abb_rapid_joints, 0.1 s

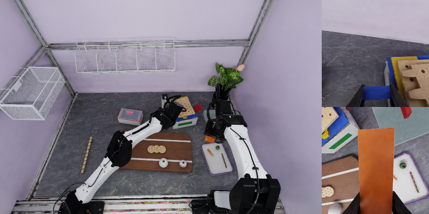R joints -2 77 69 -61 -1 18, 298 -316 165, 36 1 -93, -34 -93 -14, 42. L joints -48 154 141 -28 -48 -35, 528 -91 94, 88 13 -45, 15 -99 3, 34. Camera -118 -63 881, 64 -1 -77, -2 -100 -1
T_ROB_R: MoveAbsJ [-2.5,76.6,69.5,-61.3,-0.9,18.1], vmax, fine, tool0;
T_ROB_R: g_MoveTo 42.1;
T_ROB_L: MoveAbsJ [-48.1,154.5,140.6,-27.9,-47.7,-35.4], vmax, fine, tool0;
T_ROB_L: g_MoveTo 34.4;

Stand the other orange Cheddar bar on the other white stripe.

T_ROB_R: g_MoveTo 0.0;
T_ROB_L: MoveAbsJ [-48.2,155.6,143.3,-30.6,-47.0,-35.5], vmax, fine, tool0;
T_ROB_L: g_MoveTo 0.0;
